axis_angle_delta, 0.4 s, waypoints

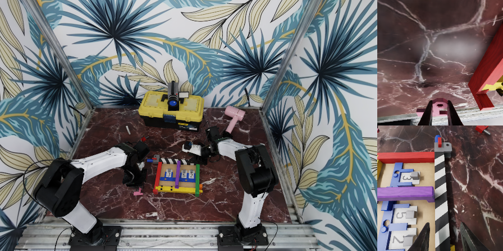R 338 -85 59, 6 72 -69, 100 -7 2, 36. L 192 147 48, -23 -13 -97, 6 -99 11, 17. Camera -109 -63 898, 62 -1 -79, 0 -100 2

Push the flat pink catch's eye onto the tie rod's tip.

right position: -0.4 1.0 2.7; rotation: -0.09 0.51 -0.86 18.4; gripper: 3.7
left position: 5.7 -3.8 1.7; rotation: -0.43 0.21 0.88 24.1; gripper: 0.2
